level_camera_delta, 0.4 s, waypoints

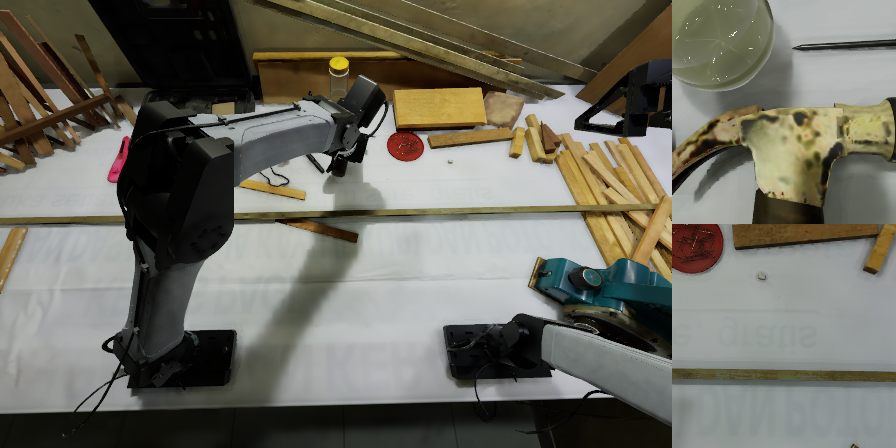R 362 217 225, 0 88 48, 100 -1 3, 95. L 24 489 405, 6 84 55, 97 9 -24, 31. Camera 539, 0 93 36, 100 0 0

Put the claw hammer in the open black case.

L486464499500500501487
